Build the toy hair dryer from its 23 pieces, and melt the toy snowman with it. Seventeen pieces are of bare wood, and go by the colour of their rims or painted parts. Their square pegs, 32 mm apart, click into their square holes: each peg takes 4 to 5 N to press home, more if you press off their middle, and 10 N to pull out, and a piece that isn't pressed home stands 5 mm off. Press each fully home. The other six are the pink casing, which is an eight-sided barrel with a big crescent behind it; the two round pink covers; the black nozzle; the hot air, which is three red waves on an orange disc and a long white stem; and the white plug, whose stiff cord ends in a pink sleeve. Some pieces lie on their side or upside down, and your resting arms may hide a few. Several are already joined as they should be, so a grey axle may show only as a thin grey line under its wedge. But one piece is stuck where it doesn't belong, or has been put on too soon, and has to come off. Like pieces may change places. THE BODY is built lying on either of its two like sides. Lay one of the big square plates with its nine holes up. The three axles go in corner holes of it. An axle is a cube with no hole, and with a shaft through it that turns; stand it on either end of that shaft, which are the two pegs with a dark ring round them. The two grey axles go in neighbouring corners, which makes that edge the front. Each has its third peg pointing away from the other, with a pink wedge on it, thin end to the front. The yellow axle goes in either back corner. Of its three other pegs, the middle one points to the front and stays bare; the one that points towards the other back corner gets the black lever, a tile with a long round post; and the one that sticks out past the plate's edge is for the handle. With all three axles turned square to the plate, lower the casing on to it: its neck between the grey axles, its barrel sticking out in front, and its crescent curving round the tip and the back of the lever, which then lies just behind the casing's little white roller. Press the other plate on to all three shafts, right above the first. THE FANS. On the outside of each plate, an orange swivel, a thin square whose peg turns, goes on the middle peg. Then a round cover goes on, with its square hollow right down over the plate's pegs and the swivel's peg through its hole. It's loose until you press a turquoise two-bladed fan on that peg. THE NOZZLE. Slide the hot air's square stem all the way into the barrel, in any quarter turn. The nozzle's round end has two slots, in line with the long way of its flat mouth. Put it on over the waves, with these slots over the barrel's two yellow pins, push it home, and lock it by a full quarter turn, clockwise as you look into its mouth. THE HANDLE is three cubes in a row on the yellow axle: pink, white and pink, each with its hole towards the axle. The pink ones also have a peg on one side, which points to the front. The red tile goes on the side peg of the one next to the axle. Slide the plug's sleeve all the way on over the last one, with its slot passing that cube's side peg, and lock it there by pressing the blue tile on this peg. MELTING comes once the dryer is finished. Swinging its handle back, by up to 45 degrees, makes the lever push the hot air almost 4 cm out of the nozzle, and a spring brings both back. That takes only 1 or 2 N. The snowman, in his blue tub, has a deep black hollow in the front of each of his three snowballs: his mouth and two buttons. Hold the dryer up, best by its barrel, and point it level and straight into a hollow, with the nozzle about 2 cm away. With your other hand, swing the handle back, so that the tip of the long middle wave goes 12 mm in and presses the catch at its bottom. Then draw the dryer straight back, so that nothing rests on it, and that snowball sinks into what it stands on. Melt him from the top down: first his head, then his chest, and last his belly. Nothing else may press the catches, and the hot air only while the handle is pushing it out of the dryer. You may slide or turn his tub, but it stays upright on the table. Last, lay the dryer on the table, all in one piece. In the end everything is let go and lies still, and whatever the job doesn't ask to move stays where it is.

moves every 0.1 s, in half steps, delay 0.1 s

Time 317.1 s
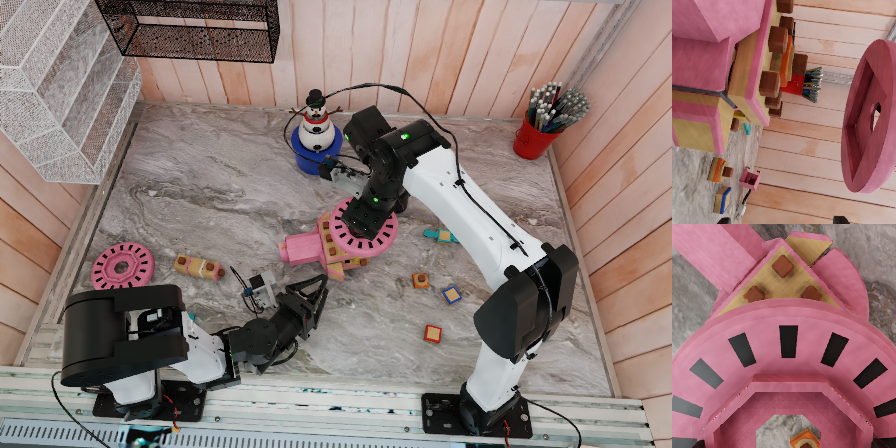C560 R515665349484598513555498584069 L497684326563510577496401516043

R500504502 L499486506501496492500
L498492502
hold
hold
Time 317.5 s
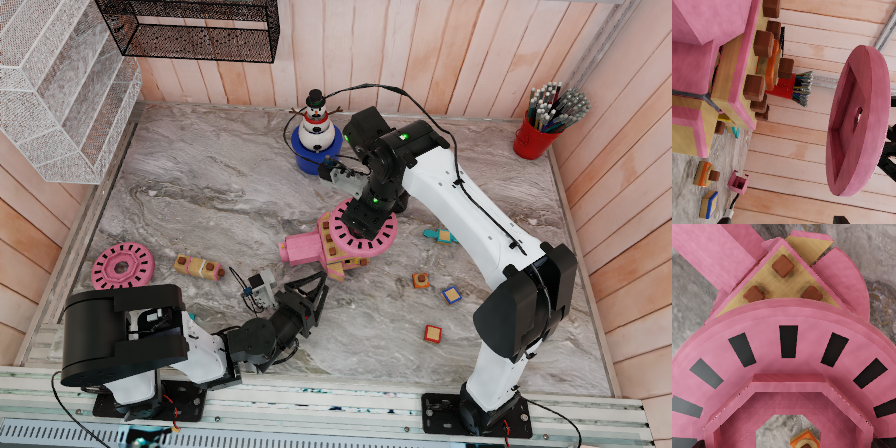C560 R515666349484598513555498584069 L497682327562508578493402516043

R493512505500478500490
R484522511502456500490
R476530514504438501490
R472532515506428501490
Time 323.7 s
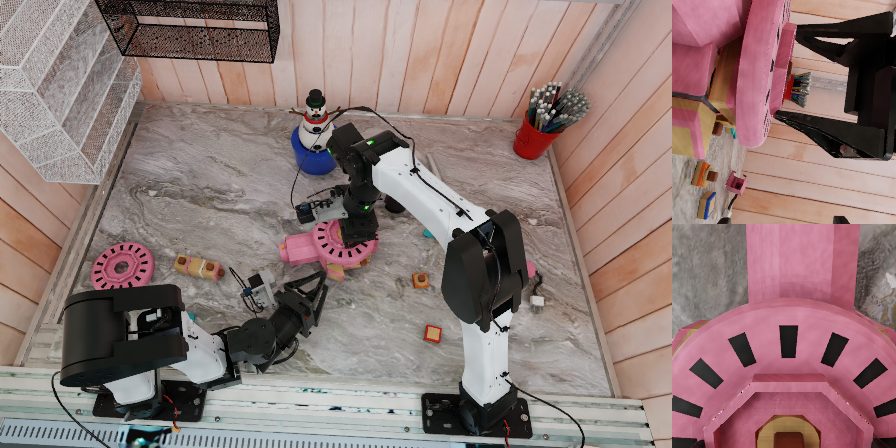C560 R507685354479598497479498598069 L497682327562508578492402516043

hold
hold
hold
hold
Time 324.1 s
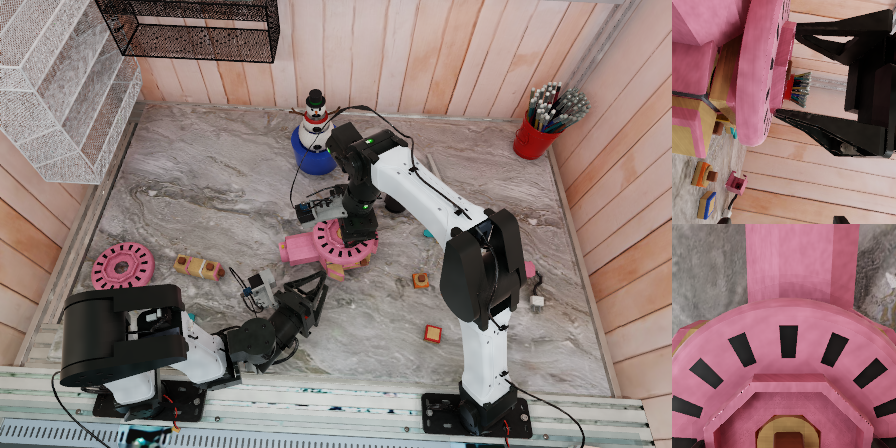C560 R507685354480598496479499598069 L497682327562508578492402516043

R502500502
hold
R502500502500500500514
R502500502500500500514
R502500502500500500511
hold
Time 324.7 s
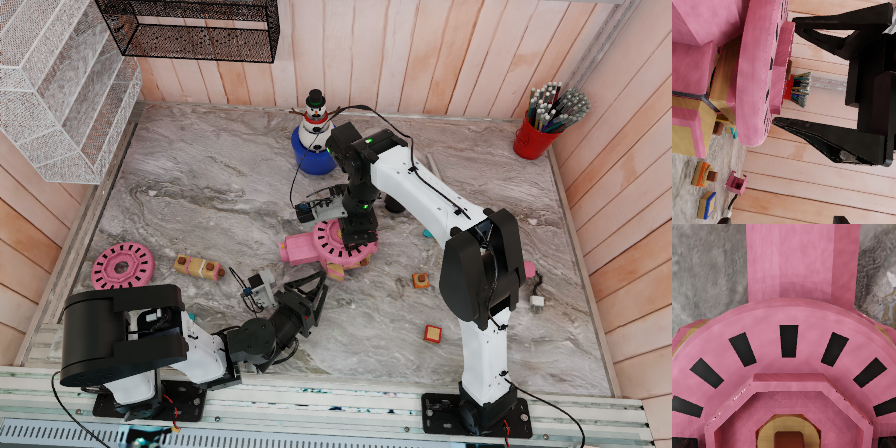C560 R507685354480598496479500598082 L497682327562508578492402516043

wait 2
R500492502502500502500
R498484502505500503500
R500466500509500507500
R500446500514500510500
R500440500516500509500
R498436500518500511500
R504440499511500506500
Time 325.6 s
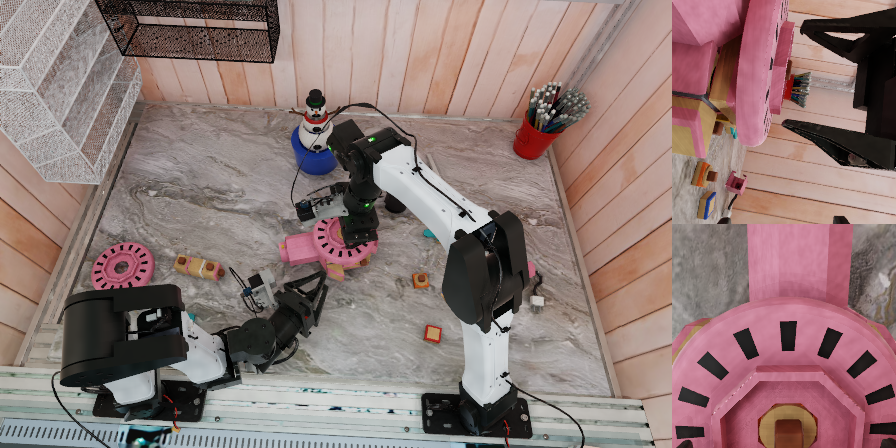C560 R507682354478598499479497598082 L497682327562508578492402516043

R509448503502500502500
R523446504496502499500
R539452501489504494500
R571486498486510492500
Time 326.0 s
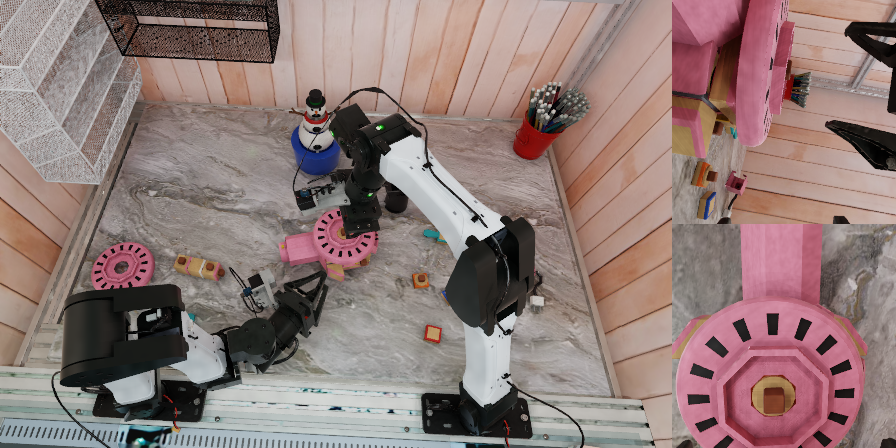C560 R508671356476597503480492598082 L497682327562508578492402516043

R593512496486514492500
R623528497489518496477
R643522504496524501477
R655508514507526503487
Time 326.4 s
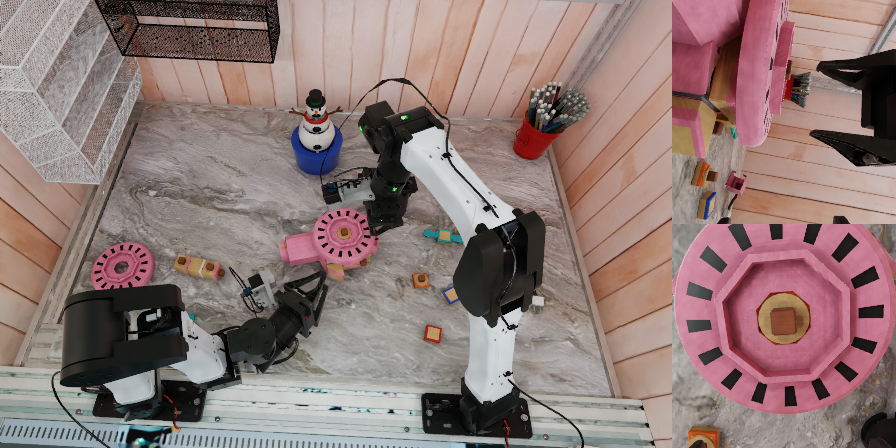C560 R526678356482598494491505600060 L497682327562508578492402516043

R652502520511526506500
R648508523513524506500
R644516522511522504500
R627516519509520505500
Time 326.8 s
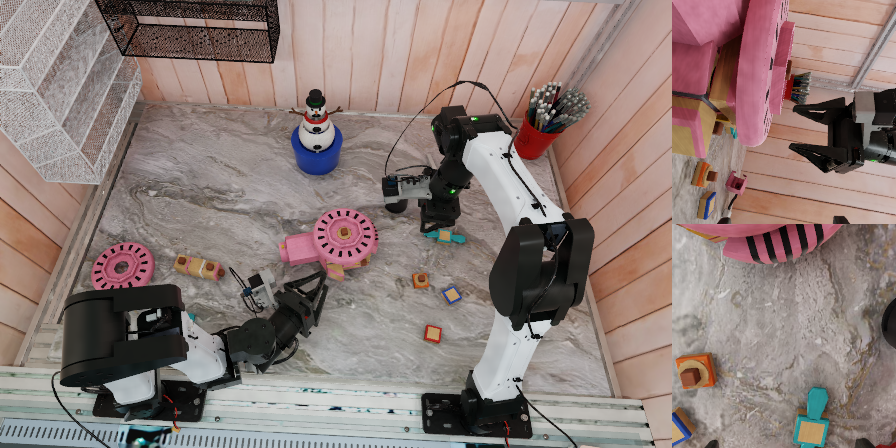C560 R554682360481598498511504599059 L497682327562508578492402516043

R608512516509516505500
R571518512509508505500
R542528507505504503500
R513534502
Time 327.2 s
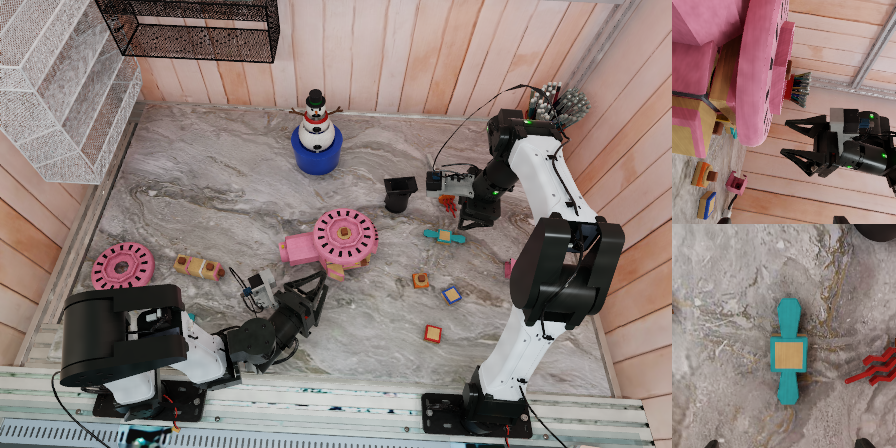C560 R570683362481598504520500598059 L497682327562508578492402516043

R496536503
R492526499
R492518499
R492510499
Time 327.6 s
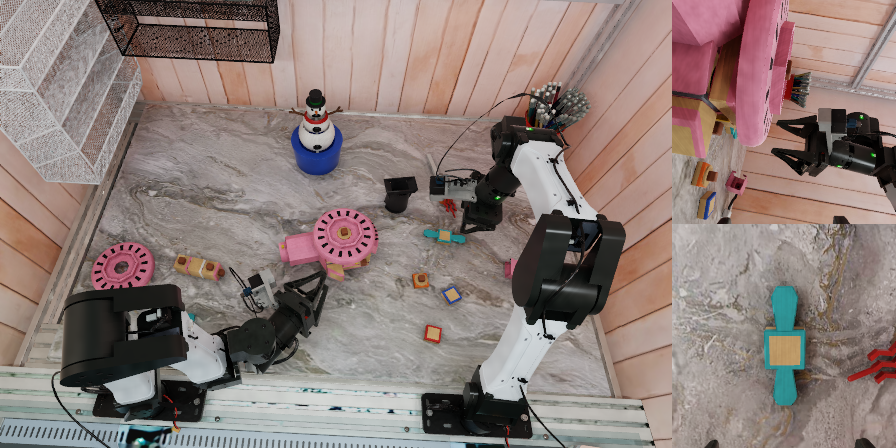C560 R571687363481598504521500598059 L497682327562508578492402516043

R491508497
R491508495
R491508495
R493506495
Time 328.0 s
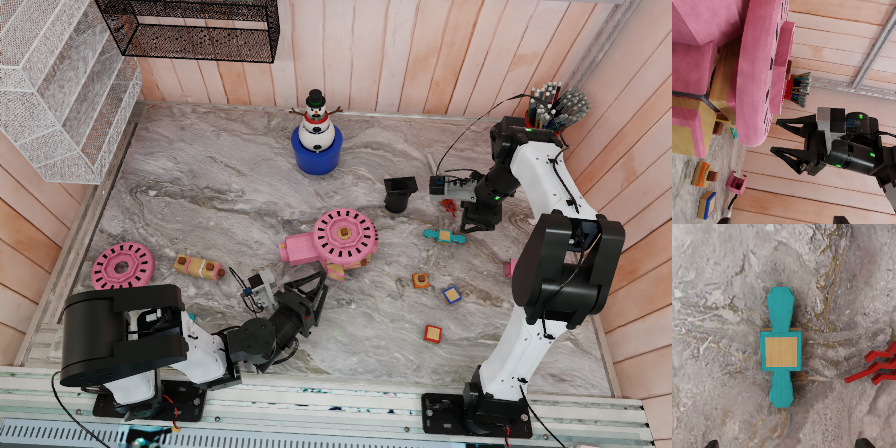C560 R571688363481598504521500598059 L497682327562508578492402516043

R493502497
R494502499
R496502499
R496500499
R496500499
R495500497
R495500497
R495500497
R496500499
R496500499
R496500499
R490522500
R486544500
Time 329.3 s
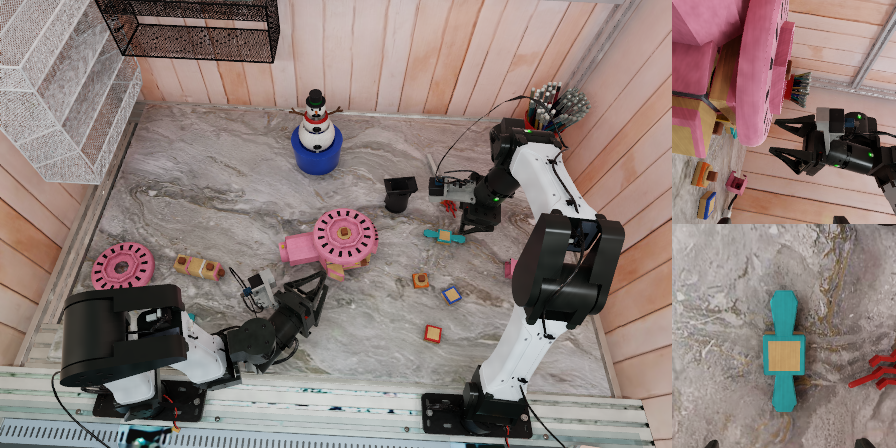C560 R571689363480598504520500598059 L497682327562508578492402516043

R480562501
R479566508
R482562515
R487556517504504501500
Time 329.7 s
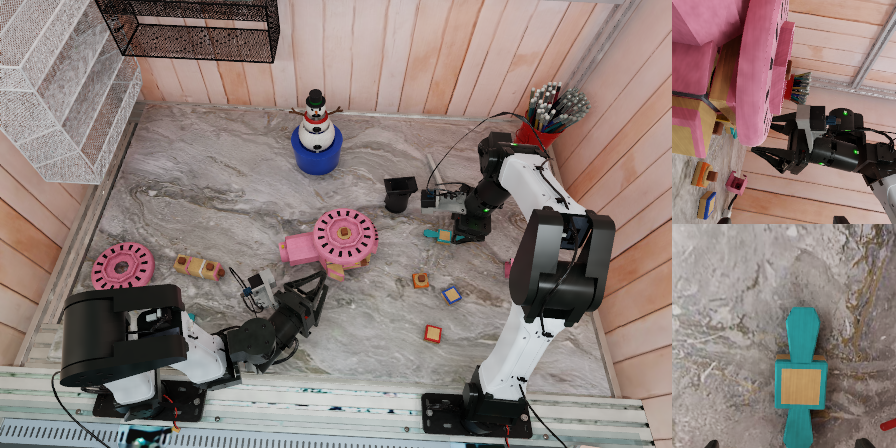C560 R568698361480598502518502598059 L497682327562508578492402516043

R487552518506504501500
R489552516504504501500
R490536514504504501500
R494520511
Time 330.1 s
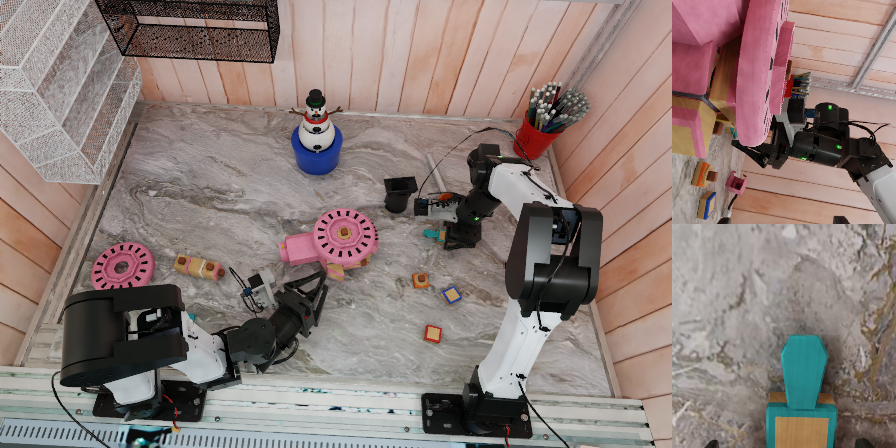C560 R566707362480598502518501598059 L497682327562508578492402516043

R495504509
R495500507
R496500503
R496500501
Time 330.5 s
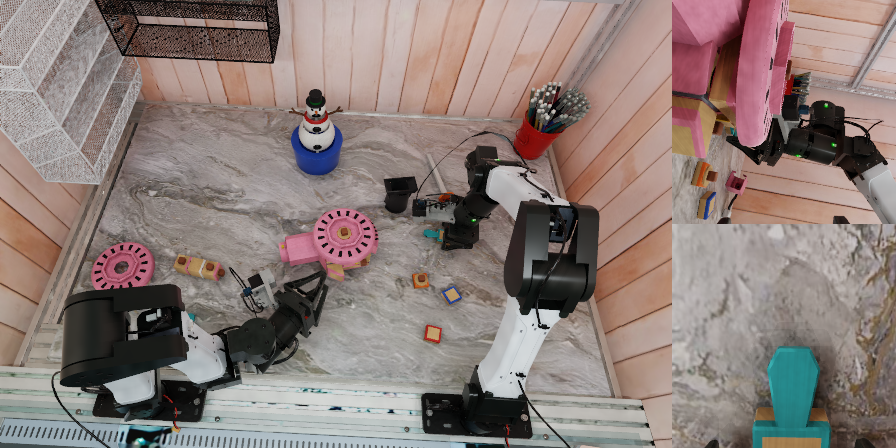C560 R566708363480598504519500598059 L497682327562508578492402516043

R496500501
R496500499
R496500499
R496500499
R496500499
R496500499
R496500499
hold
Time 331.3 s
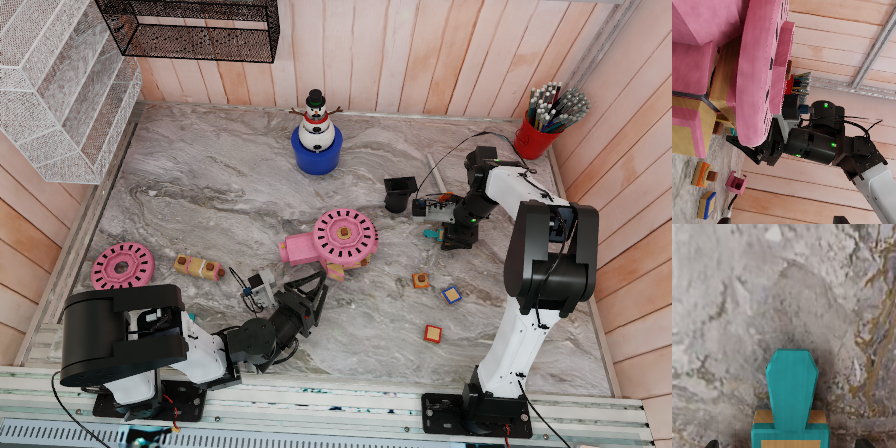C560 R566708363479598504519500598059 L497682327562508578492402516043

hold
hold
hold
R500498502500500500460
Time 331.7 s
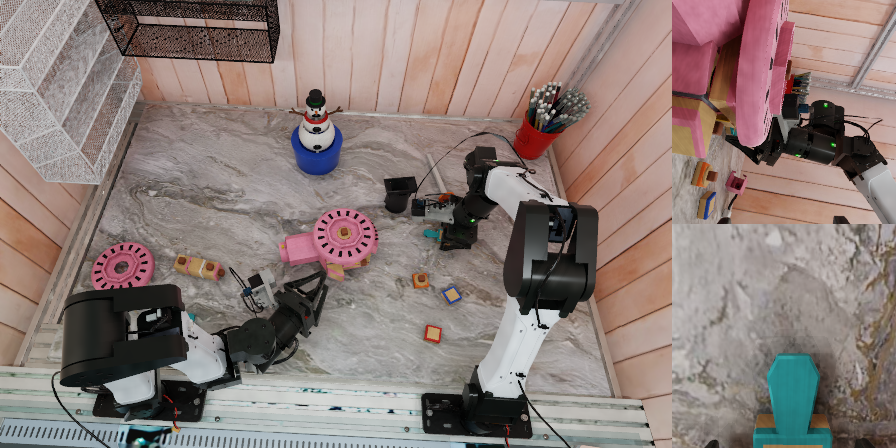C560 R566708363479598504520500598059 L497682327562508578492402516043

R500498500500500500460
R500498502500500500479
R500498502500500500489
R500498500500500500489
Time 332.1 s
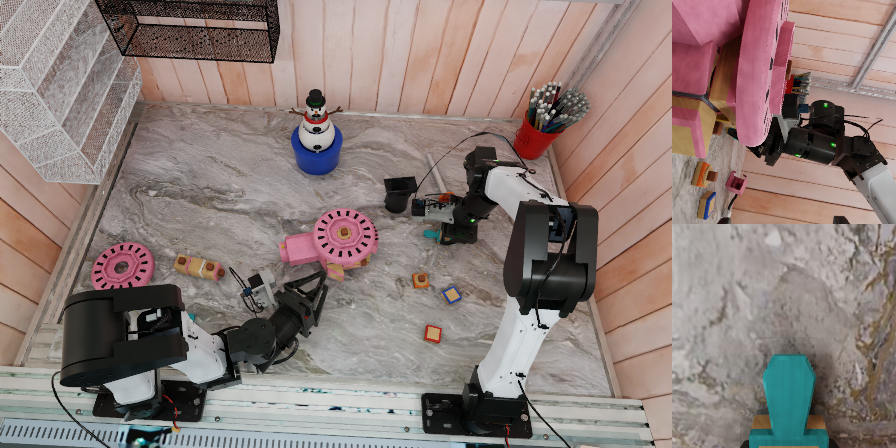C560 R566708363479598504520500598030 L497682327562508578492402516043

R500498500500500500489
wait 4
R500486500
R500476500
R498448500
R496420503
R475404498504494499490
R455400487506488499490
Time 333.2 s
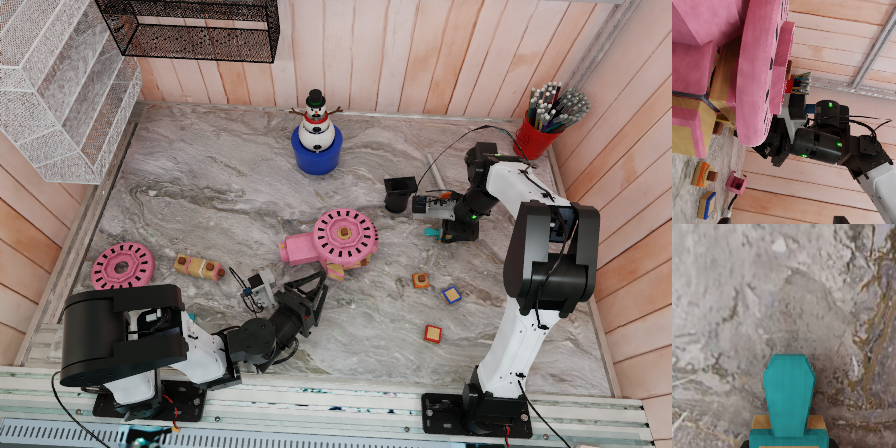C560 R565702363479598503520501598030 L497682327562508578492402516043

R420406471502480500490
R398414461500476500490
R379416456500472498490
R370414452500472498490
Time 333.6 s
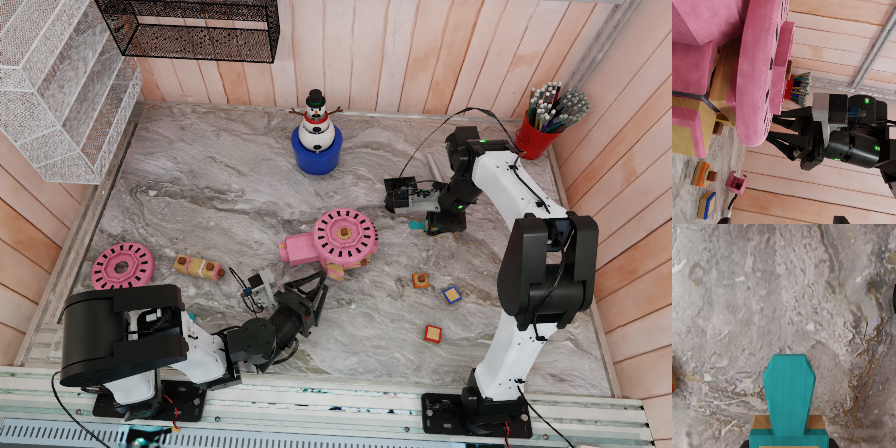C560 R548690359479598501505500600030 L497682327562508578492402516043

R368408452502472498490
R372408451502474498490
R391416456502478498490
R408426459501482496490
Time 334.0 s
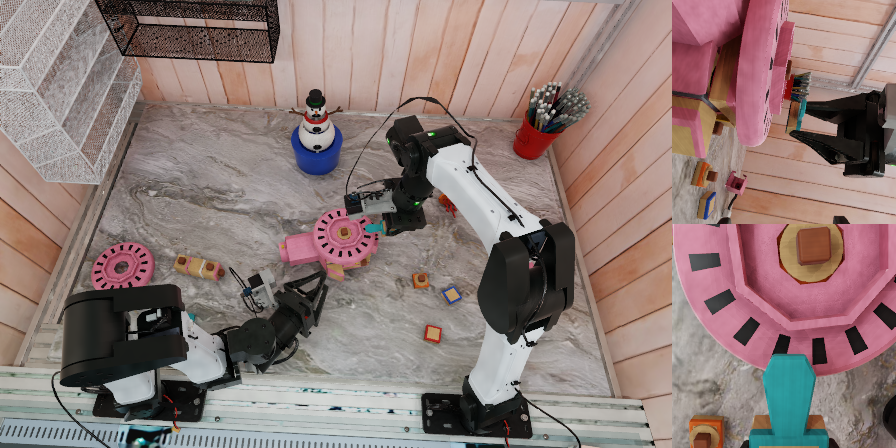C560 R523677352478597499485498599030 L497682327562508578492402516043

R442458471499488494490
R464486480497494492490
R492518491494500491490
R504528501497502492490
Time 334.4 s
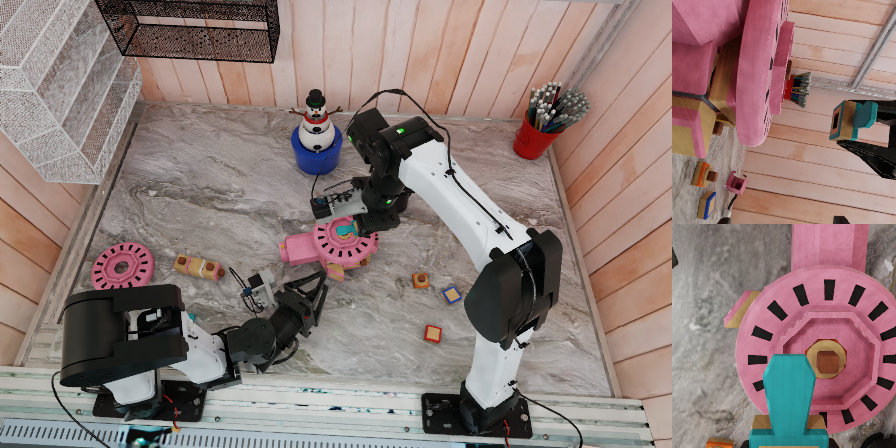C560 R513671347477597497478498598030 L497682327562508578492402516043

R509522507499502494490
R508518509
R506510511
R506508511
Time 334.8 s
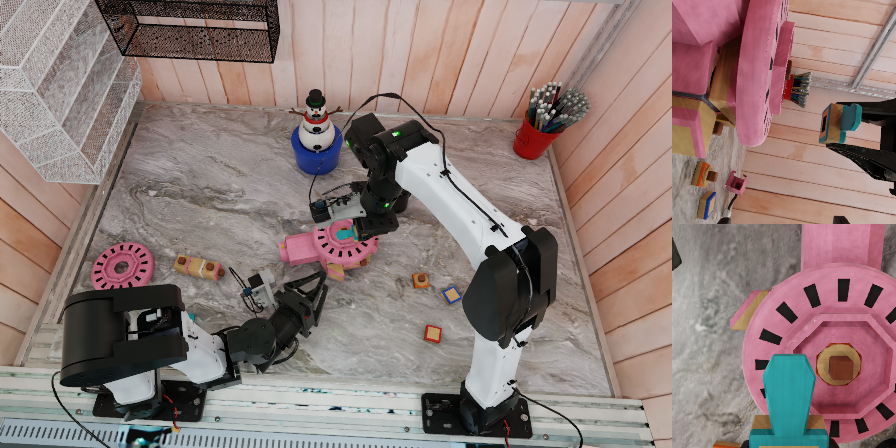C560 R514673347478598495479500598030 L497682327562508578492402516043

R506508511
R506508511
R506508511
R506508511
R506510511
R506508511
R505504507
R505500505
R503500506
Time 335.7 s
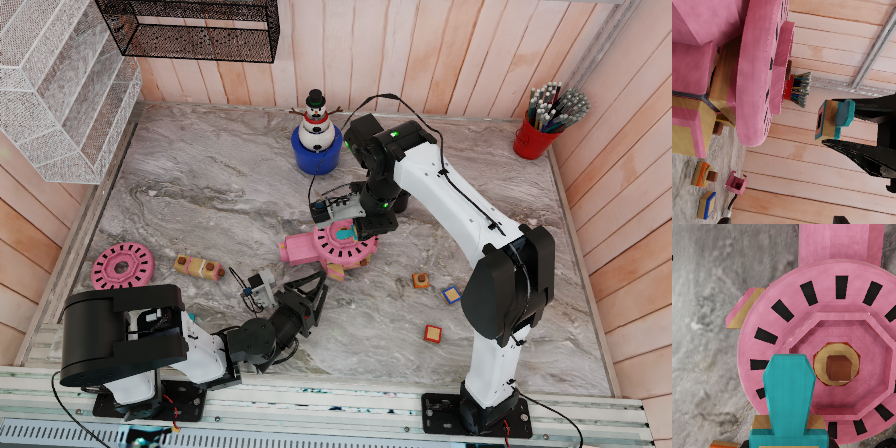C560 R514674347480598496479500598030 L497682327562508578492402516043

R505500505
R503500506
R503500506
R503500504
R503500506
R503500506
R503500506
R503500506
R489504516504502499490
R472508527506504501490
R458508538509504505490
R450506541511504506490
R462514529505502503490
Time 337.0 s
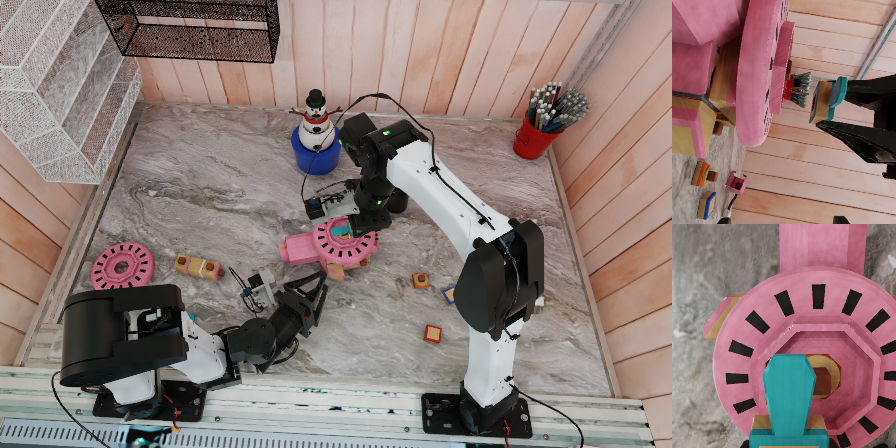C560 R510677352479598498480498598030 L497682327562508578492402516043

R475524519500502500490
R487520508
R492508503
R494496503
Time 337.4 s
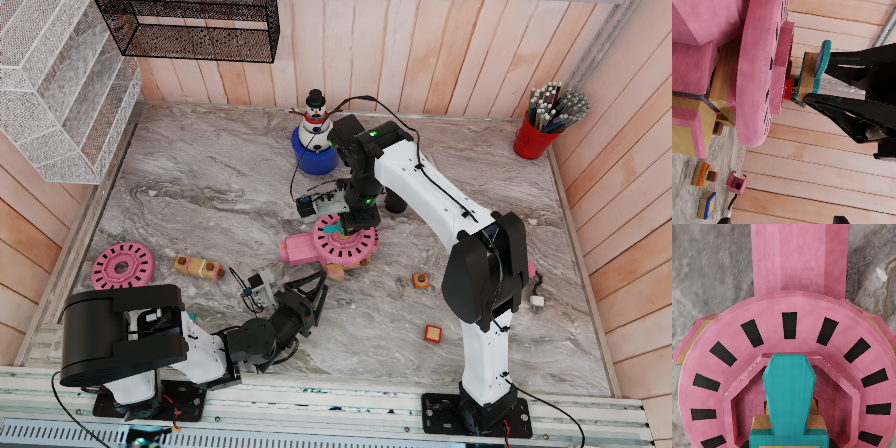C560 R507680354480598497481499598030 L497682327562508578492402516043

R494494501
R494494501
R494494501
R494494501
R494494501
R494494501
R496494501
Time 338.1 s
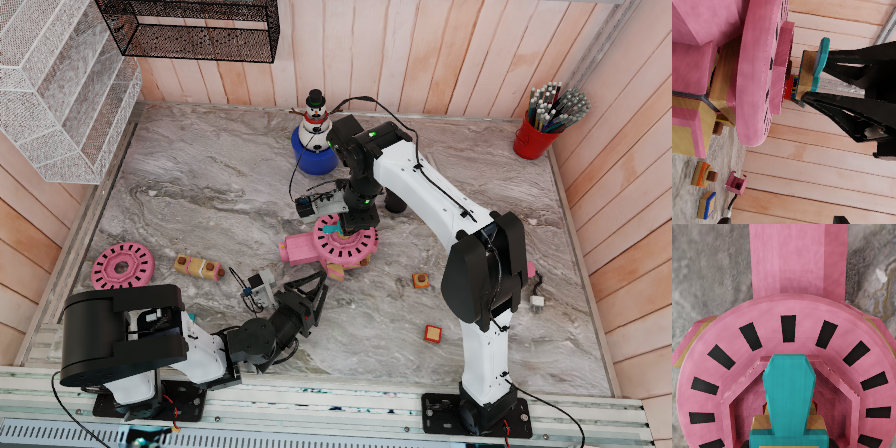C560 R507680354480598497481499598030 L497682327562508578492402516043

R498494502
R498494502
R500494502
R500496502
R500496502
R500496502
R500496502
R500496502
R500496502
R500496502
R500496502
R498504500
R498514500498500498490
R498520500495500497490
R500528498493500495490
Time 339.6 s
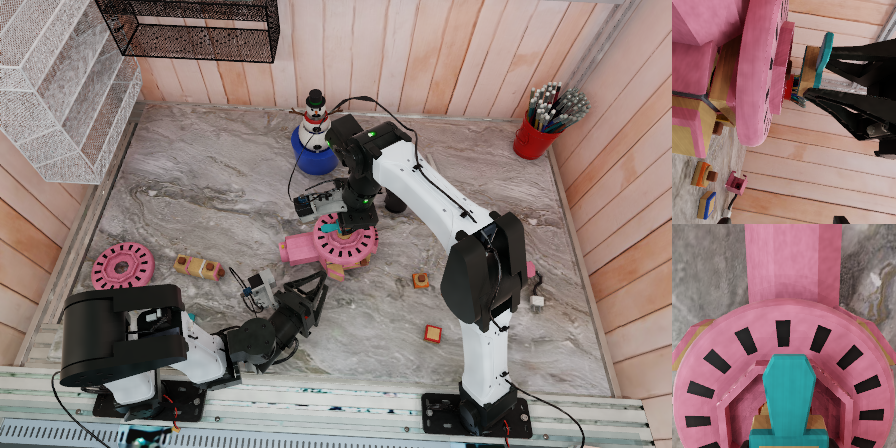C560 R506680354479598498481498598030 L497682327562508578492402516043

R500532498491500495490
R501532496491500495490
R502524498493500497490
R500520498
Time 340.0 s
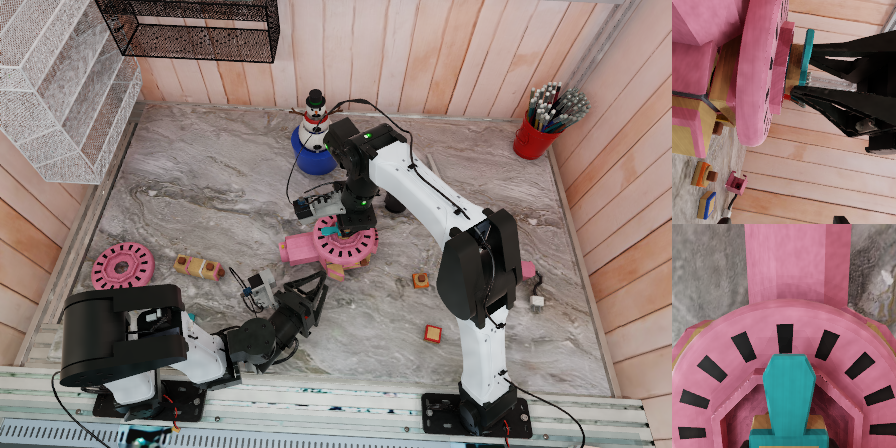C560 R506683354481598495481501598030 L497682327562508578492402516043

R500508498
R500500498498500500490
hold
hold
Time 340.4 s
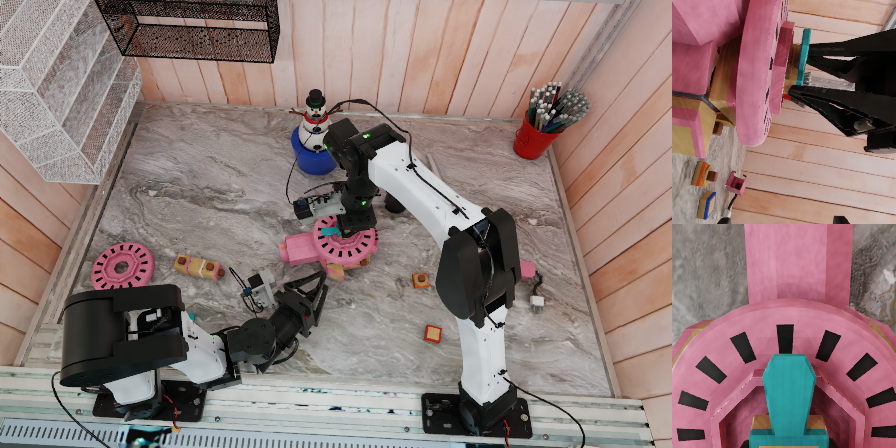C560 R506683354481598495481501598030 L497682327562508578492402516043

hold
hold
hold
hold
hold
R500504498
R500504498
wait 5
R502508498
R504516499
R513534492495500493490
R520552486490500488490
R524560484487500484490
R529566481484500480490
R527560481485500482490
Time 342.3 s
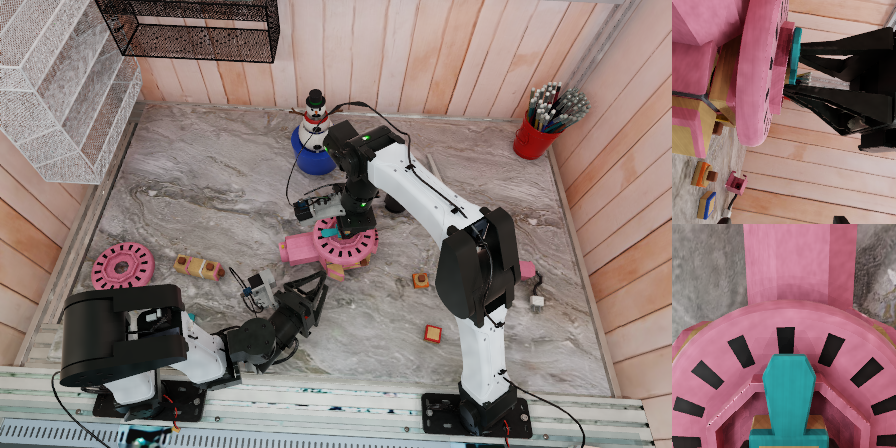C560 R506685354481598495481502598030 L497682327562508578492402516043

R524554484487500484490
R515532491492500491490
R506508497500500498490
R504502499502500500490
R500496502502500502490
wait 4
R502500502 L494500503503498508500
R502500500500500500490 L487500504505498515500
R502500498500500500514 L467498510508496537500
R502500498500500500514 L451500512512496557500
R502492498502500500511 L436508519513494575500
R504484497502500502500 L427528523510494592500
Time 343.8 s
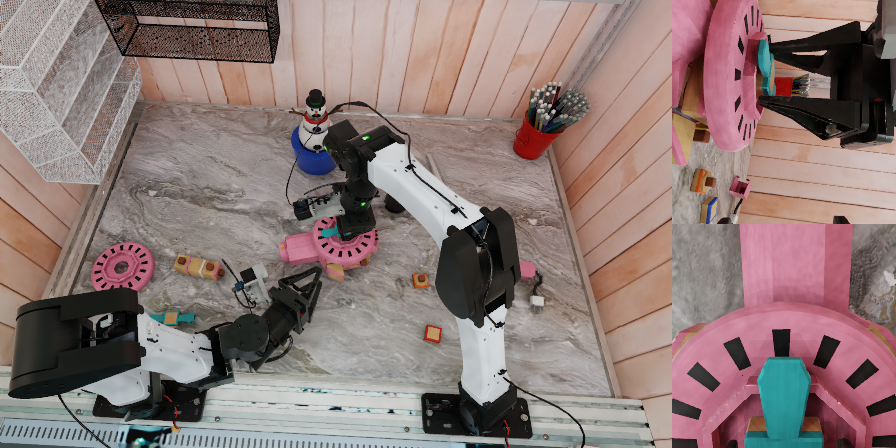C560 R506685354481598495481501598043 L493676328560509579501401510043

R504466497507500505500 L425548521506498603500
R503446495511500506500 L424550519502500605500
R503440495514500508500 L428546519496506604500
R503438495514500508500 L427542515491508603500
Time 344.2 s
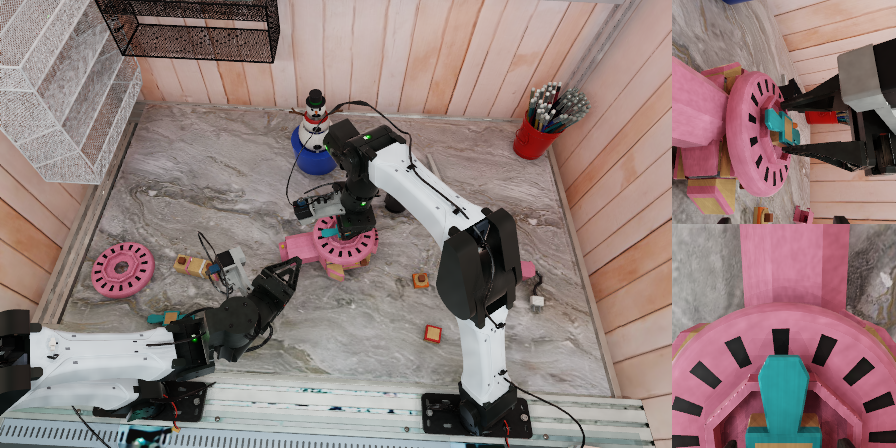C560 R506683355480598497481499598043 L482674332551525583537407505043

R510444498507500505500 L425538513487512600500
R514450500502500500500 L422538507484516596500
R520444499498506498500 L418534506479518591500
R524444496494512499500 L419530504476522585500
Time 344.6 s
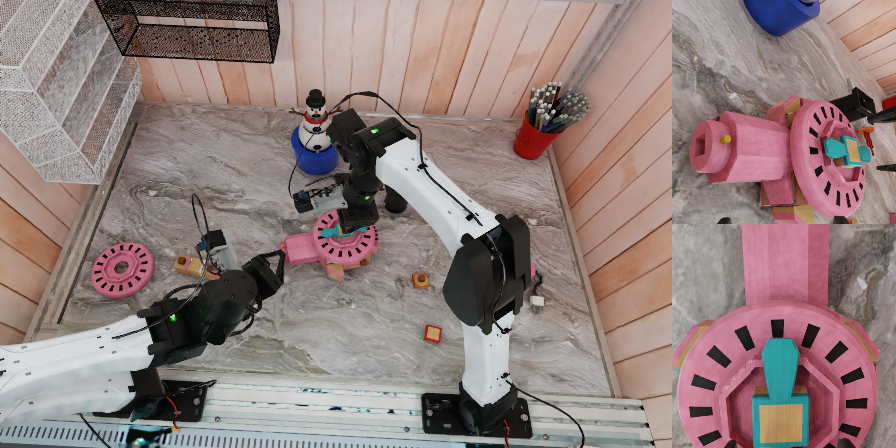C560 R506673355477597502481494598043 L470676336536548580575434506043

R530460487490530504500 L421522503471524578500
R531474480489548508500 L423518501470526572500
R532474472493572516540 L427516498465530567500
R528454473502590524540 L428518496462532563500
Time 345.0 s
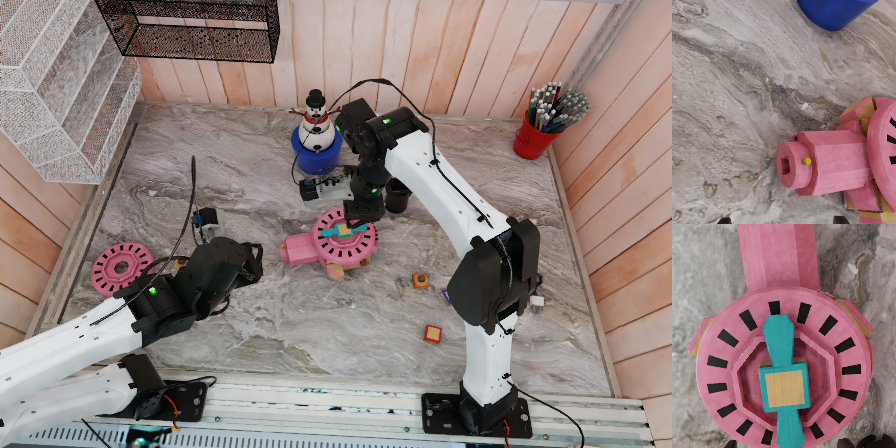C560 R509671353476597500496499600053 L460675340524564573591459506043

R522440484509594529528 L428516496459534558500
R515440495513590528509 L430512494458534552500
R506464509510572523505 L432508494455536544500
R501490516507556517500 L434506491454538538500
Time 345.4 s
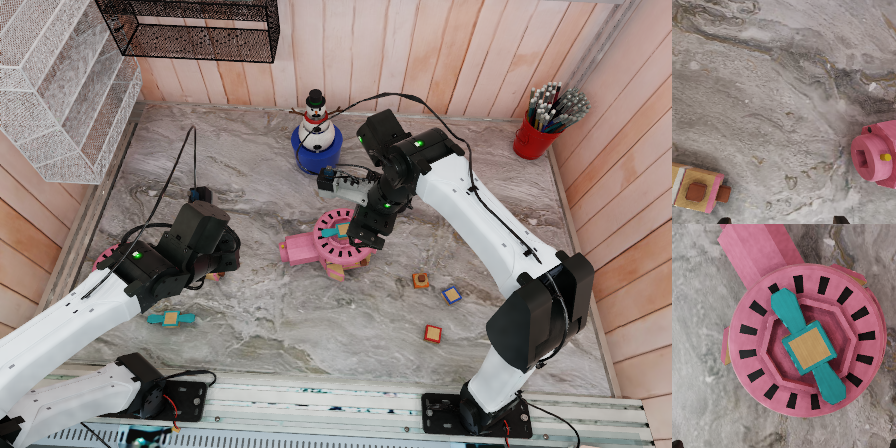C560 R514665347469594512536500593090 L449675343512580559599485501043

R496508521506536509500 L434506491453538533500
R494512523507522505500 L437504489452540527500
R496500521509512505500 L441502490453540520500
R499494518511508502500 L443500490454538514500
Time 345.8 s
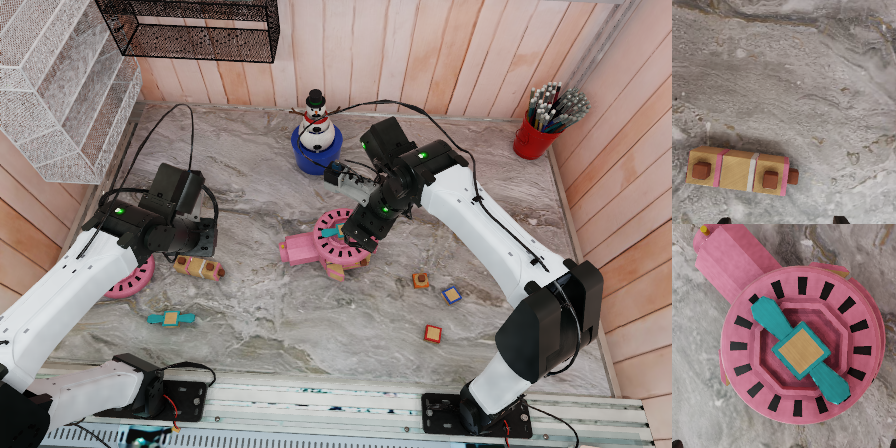C560 R513667348467593517552503585090 L437675346505591540599499490043

R500494514508506501500 L459502485461532507500
R504494510508504501500 L472502480468526503500
R504494510508504499500 L490502477478520500500
R503494508508504499500 L497500480486512498500
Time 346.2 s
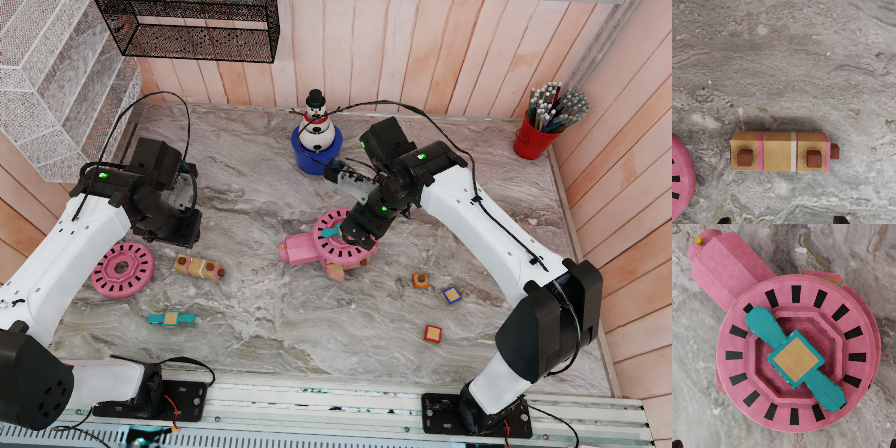C560 R513667349466592518553503585090 L430675347504597525597502478043

R503490508508504499500 L500500486489508498500
R503490508508502499500 L498498490492504499500
R503490508508502499500 L499498492494500499500
R503490508508502499500 L499498494494500499500
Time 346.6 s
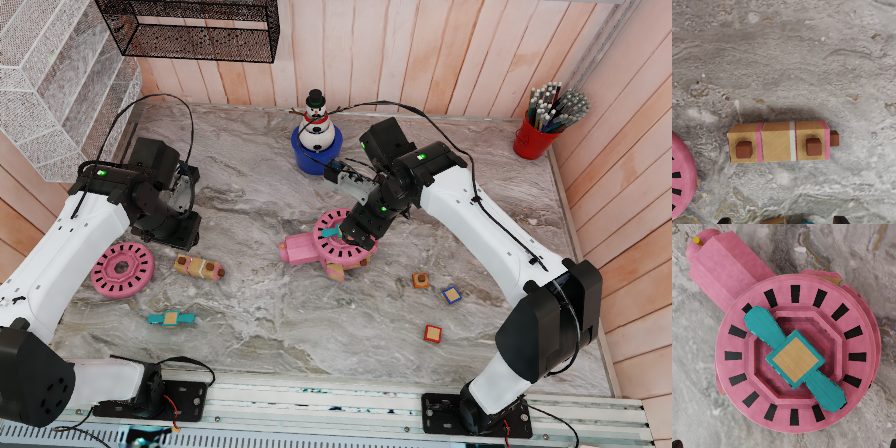C560 R513667349466592518554503584090 L430675345505597522596501473043

R503490508508502499500 L499498494494500499500
R503490508508502499500 L499498494494498499500
R503490508508502499500 L499498494494498499500
R503490506506502499500 L499498494494498499500
R503492504 L499498494494498499500
